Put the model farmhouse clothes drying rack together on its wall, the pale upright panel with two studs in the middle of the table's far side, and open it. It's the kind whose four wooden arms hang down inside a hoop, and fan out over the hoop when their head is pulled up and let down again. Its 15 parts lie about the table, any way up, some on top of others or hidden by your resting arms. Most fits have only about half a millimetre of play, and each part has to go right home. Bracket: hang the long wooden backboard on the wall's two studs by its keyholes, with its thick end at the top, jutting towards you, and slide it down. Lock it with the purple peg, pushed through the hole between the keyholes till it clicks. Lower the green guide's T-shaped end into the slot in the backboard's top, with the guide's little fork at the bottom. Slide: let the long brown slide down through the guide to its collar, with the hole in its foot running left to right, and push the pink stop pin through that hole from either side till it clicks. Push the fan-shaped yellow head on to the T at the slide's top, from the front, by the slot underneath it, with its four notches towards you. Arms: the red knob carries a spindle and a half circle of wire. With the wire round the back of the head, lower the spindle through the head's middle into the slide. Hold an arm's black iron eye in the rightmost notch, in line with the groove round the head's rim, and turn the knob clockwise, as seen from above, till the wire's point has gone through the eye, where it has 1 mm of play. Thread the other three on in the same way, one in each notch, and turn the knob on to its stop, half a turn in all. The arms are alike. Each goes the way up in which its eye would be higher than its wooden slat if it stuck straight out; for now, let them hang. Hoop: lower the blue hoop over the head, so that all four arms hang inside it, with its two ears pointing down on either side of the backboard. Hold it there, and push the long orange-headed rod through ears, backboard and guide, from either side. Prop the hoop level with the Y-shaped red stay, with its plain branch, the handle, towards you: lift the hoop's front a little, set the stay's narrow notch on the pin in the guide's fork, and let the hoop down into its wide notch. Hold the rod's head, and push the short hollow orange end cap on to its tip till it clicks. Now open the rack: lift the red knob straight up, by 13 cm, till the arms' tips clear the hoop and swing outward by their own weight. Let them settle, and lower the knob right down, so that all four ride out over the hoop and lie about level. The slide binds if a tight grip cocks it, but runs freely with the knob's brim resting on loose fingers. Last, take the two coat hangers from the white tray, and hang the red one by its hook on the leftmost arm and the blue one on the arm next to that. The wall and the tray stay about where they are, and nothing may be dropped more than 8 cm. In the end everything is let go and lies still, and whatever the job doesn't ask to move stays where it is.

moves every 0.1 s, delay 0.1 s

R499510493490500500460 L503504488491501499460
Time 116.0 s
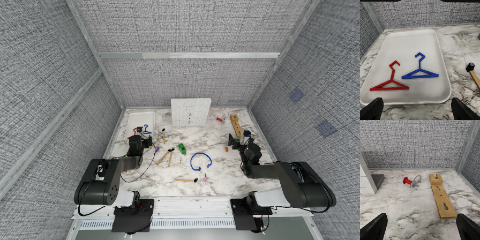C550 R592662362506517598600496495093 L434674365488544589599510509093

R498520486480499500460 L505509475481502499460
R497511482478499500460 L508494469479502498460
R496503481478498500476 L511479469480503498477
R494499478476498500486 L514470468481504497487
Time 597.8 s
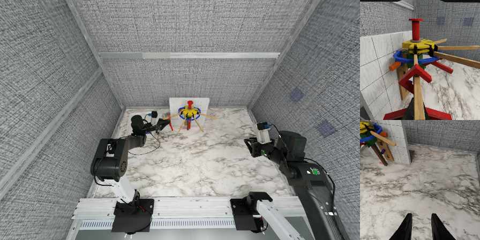C550 R582626332481558579597499524027 L483641372593501537537500407004

L500503508
L500504506
L500502503
hold
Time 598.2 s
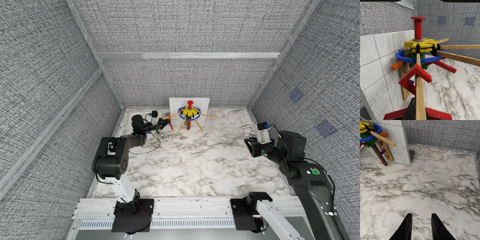C550 R582626332481558579597499524027 L483642373593501537537500407004

hold
hold
hold
hold
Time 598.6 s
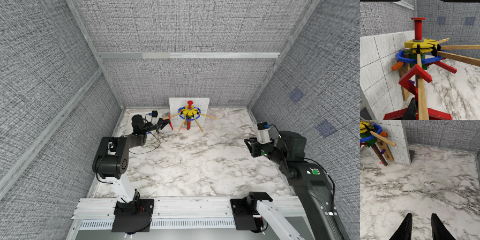C550 R582626332481558579597499524027 L483642374593501537537501407004

hold
L500501500499500500518
L500501500499500500518
L500501500499500500513
hold
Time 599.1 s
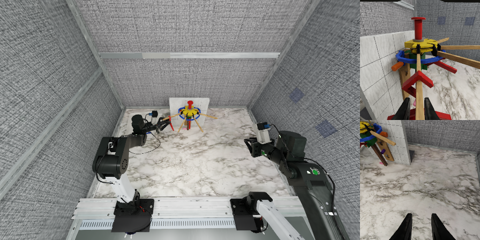C550 R582626332481558579597499524027 L483642374593501537537501407021

hold
hold
hold
hold
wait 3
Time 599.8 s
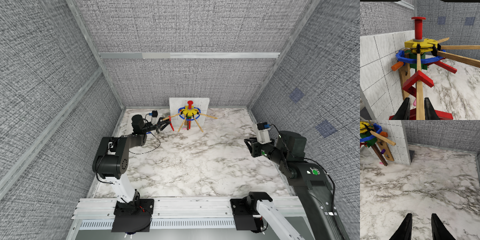C550 R582626332481558579597499524027 L483642374593501537537500407021

L493500495500501500500
L486500490500502500500
L476502487
L468504484499501501500
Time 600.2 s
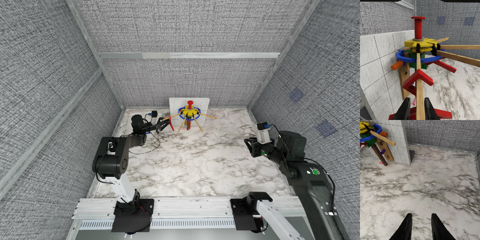C550 R582626332481558579597499524027 L482642373593501537537500407021

L467509485495498502500
L470510487493496503500
L475513491489493506506
L478518494485490509506
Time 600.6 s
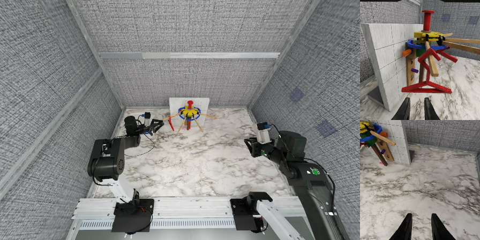C550 R582626332481558579597499524027 L471645372591505541541494409022

L476525499479485512500
L472527505475480516500
L464531509470476519500
L459534509467473522500
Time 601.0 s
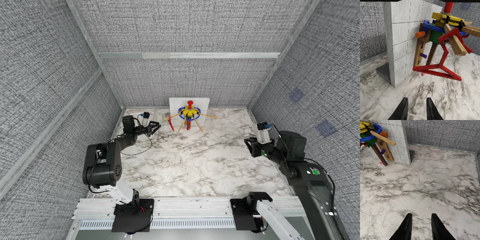C550 R582626332481558579597499524027 L465652374583524550555481419026

L454538507463471524500
L452540504461469525500
L452542503459469525500
L452548501456468524500
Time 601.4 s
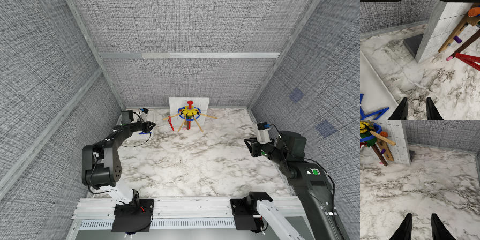C550 R582626332481558579597499524027 L453659380558557558580475446026

L456551498455469523500
L459547495456470522500
L462540493460472521500
L465534493463474520500
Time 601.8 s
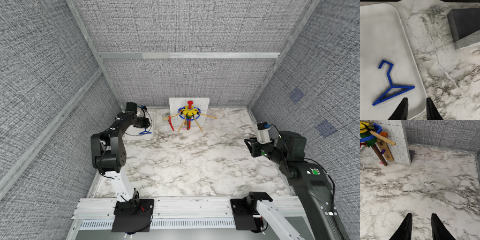C550 R582626332481558579597499524027 L441670387526587542596480481026

L470528494469478517500
L475524496474482514500
L482518494481487510500
L488513494486491507500
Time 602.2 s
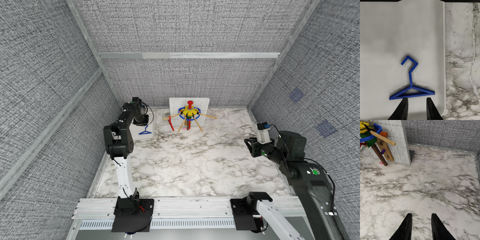C550 R582626332481558579597499524027 L433677393505597523600494504026

L494508489490495504500
L497505489493497502500
L499505489495498501500
L500504491496499501500
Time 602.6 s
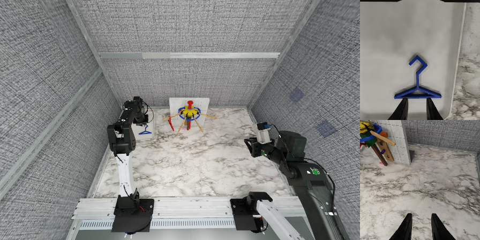C550 R582626332481558579597499524027 L430679393500599516599498510026

L500504493496499501500
L500504493496500501500
L500504494497500501500
L500503496
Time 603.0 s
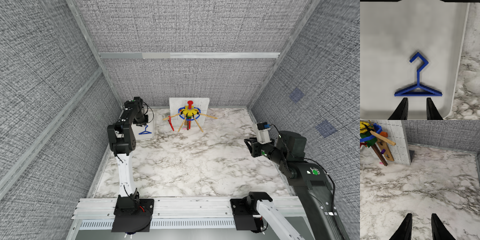C550 R582626332481558579597499524027 L430679391499599514599499511026

L500503498
L500503498
L500503498
L500503498
L501503498
L500502499
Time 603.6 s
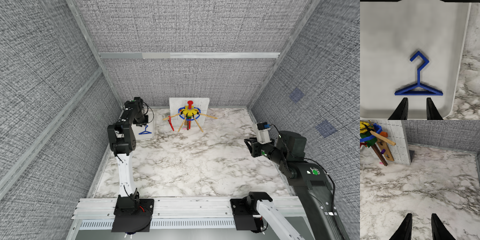C550 R582626332481558579597499524027 L430680391499599514599500511026

L500501500
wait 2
L500509504501500499500
L500518508502500499500
L500526508
L500529507500500499500
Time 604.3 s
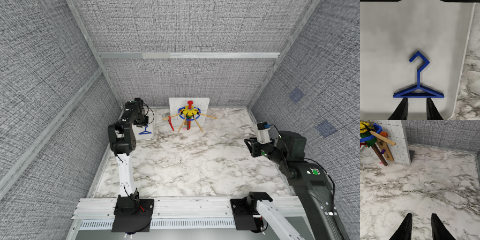C550 R582626332481558579597499524027 L430683391499599513599500511026

L500521506
L500513507
L500506507
L500504507503500499500
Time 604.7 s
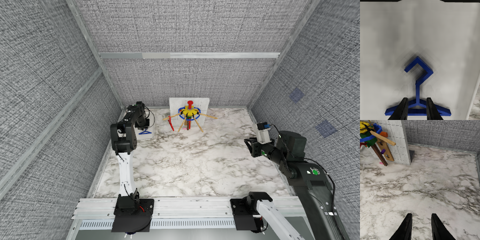C550 R582626332481558579597499524027 L430690391499599511599500511026

L500505506
L500506504
L500506503
L500505503
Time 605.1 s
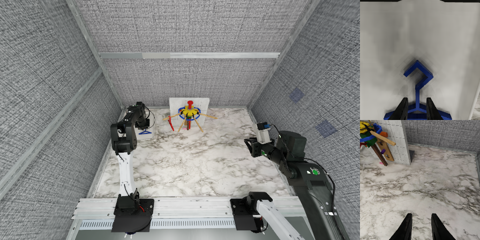C550 R582626332481558579597499524027 L430691392499599512599500511026

L500503503
L500502503
L500501503
L500501503
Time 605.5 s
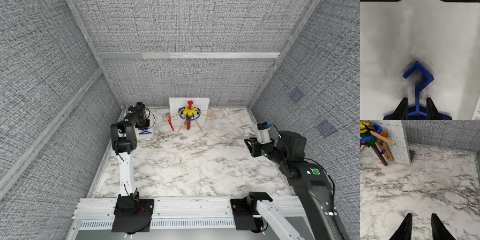C550 R582626332481558579597499524027 L430692392499599512599500511026

L500501503
L500501502
hold
hold
hold
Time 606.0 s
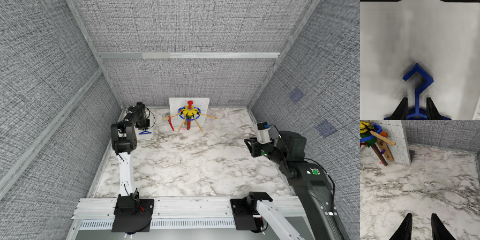C550 R582626332481558579597499524027 L430692392499599513599500511026

L500500500499500500474
L500500500499500500474
L500500500499500500491
hold
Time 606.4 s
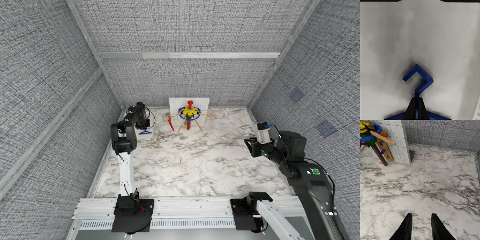C550 R582626332481558579597499524027 L430692392499599513599500511005

hold
hold
hold
hold
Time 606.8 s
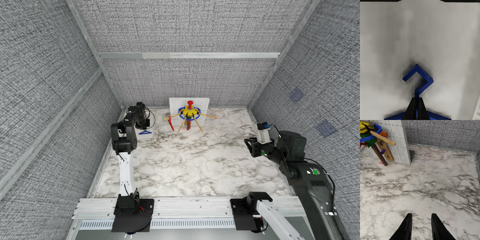C550 R582626332481558579597499524027 L430692392499599512599500511004

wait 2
L501487495
L501475490498499501497
L504459480
L507444471500499503497
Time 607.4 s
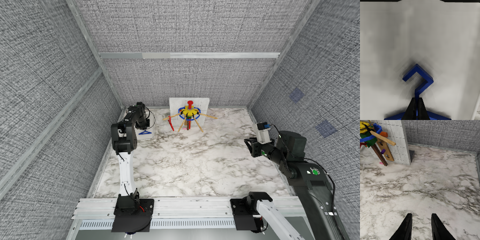C550 R582626332481558579597499524027 L430692391499600510599500511004

L512433455503500505497
L517425441505501506497
L522426441510502506497
L524431449516502505497
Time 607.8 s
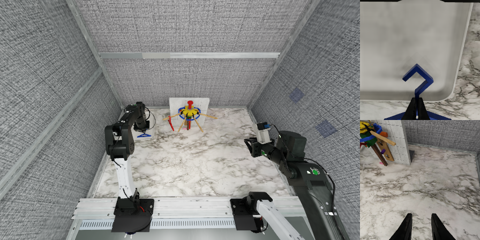C550 R582626332481558579597499524027 L436675373497600507599502510004

L531438460524502504497
L537442468531503503497
L545442476539504501497
L550439481545504500497
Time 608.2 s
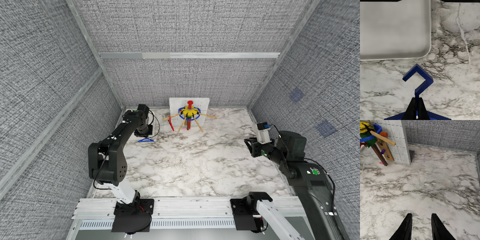C550 R582626332481558579597499524027 L449661356496596527600503503004

L552438483549504498497
L553436485552504497497
L551434487553504494497
L550432488553503492497
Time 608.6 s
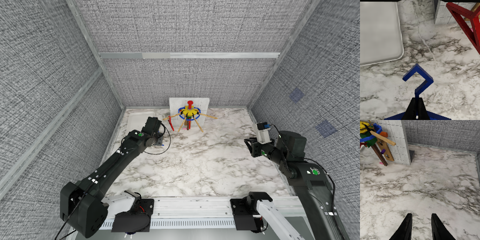C550 R582626332481558579597499524027 L469648345505577563599503489004

L549428488552502490497
L550424486552502487497
L547425483549502485497
L543425479547502483497
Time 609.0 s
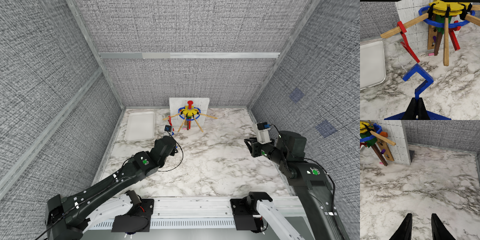C550 R582626332481558579597499524027 L487637337519549585597505476004

L536430479542501483497
L530435478538501482497
L522446483532500481497
L517457486527501481497
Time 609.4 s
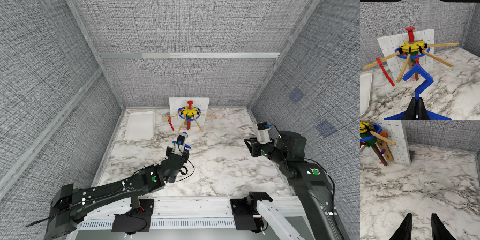C550 R582626332481558579597499524027 L504626329532514594594508466004

L508470496522501480497
L503480502519502480497
L495495511515502481497
L490505518512503482497
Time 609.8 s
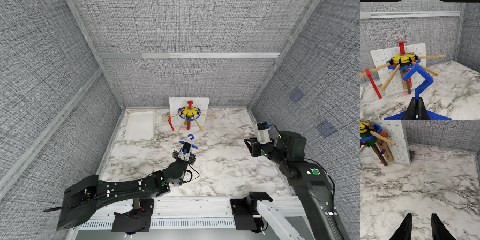C550 R582626332481558579597499524027 L511627329536497593593507464004

L486510522509502485497
L486510521508502488497
L490499516507502489497
L492491513506502489497
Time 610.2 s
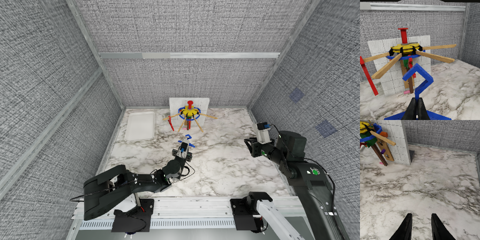C550 R582626332481558579597499524027 L508641338535495594594507466004

L494480510506503489497
L495477510506502489497
L496476510506502490497
L497476510506501491497
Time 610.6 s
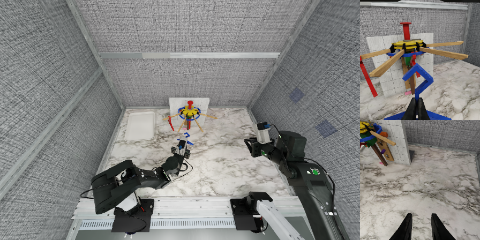C550 R582626332481558579597499524027 L507643343535494593594506465004

L497474508506501491497
L497473506506500491497
L497475502506500491497
L497476500506500491497
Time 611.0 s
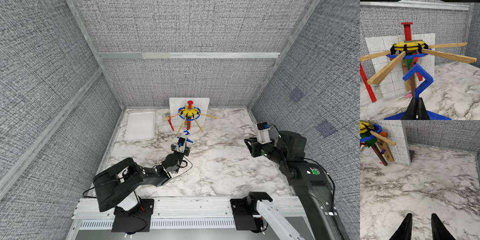C550 R582626332481558579597499524027 L507642346535493593594505465004

L497478499505500492497
L496477499506500492497
L496476499506500491497
L496476499506500491497
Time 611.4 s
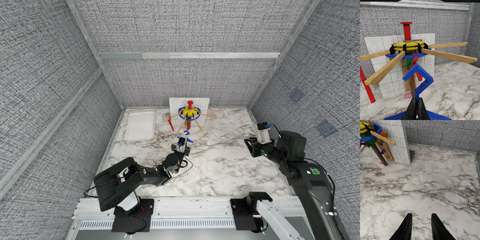C550 R582626332481558579597499524027 L507643346536493593593505465004

L496478499505500492497
L497482499504500494497
L498486499503500496497
L498489499502500497497
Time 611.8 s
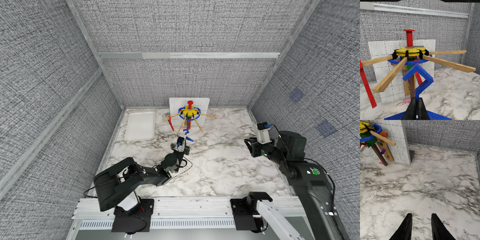C550 R582626332481558579597499524027 L507639346535488593594501465004

L499494499
hold
hold
L501503500
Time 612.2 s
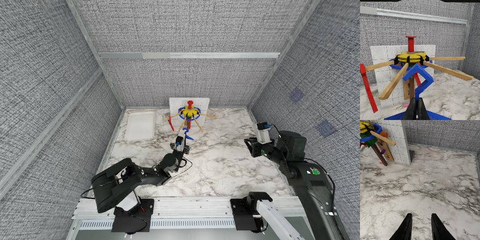C550 R582626332481558579597499524027 L506636346535486593594499465004

L501503500
L500503500
L501502501
L501502500
L500502500
L500503500
L500503500
L497503501499501501497
L494503502499502501497
L491503503499503501497
L489503502499504501497
L489506500499505502497
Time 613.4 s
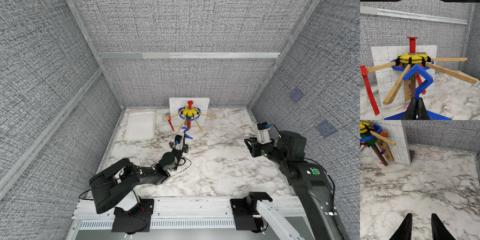C550 R582626332481558579597499524027 L504635347535485592593499464004

L490508500499505502497
L491509500499505502497
L492509499498505502497
L492509499499504502497
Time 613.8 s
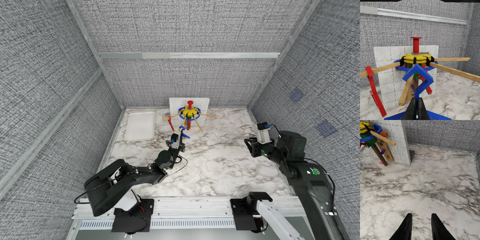C550 R582626332481558579597499524027 L501636349538486591592499461004

L491508499499503501497
L494508499
L496507498
L498505497
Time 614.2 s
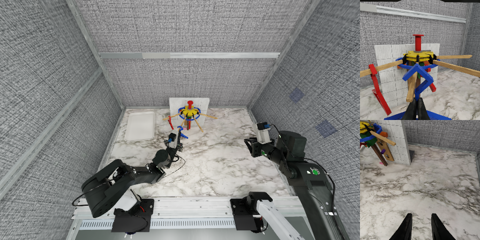C550 R582626332481558579597499524027 L499637349540487591592499460004

L498504496
L497505497
L497505497
L497503498
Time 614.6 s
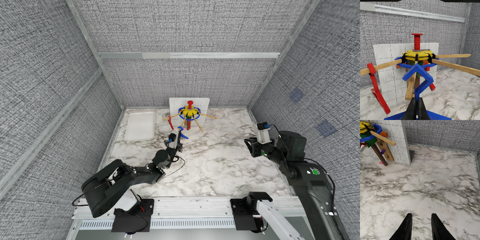C550 R582626332481558579597499524027 L499638349541488590591500459004

L498499499
L499498499
L500498499
hold
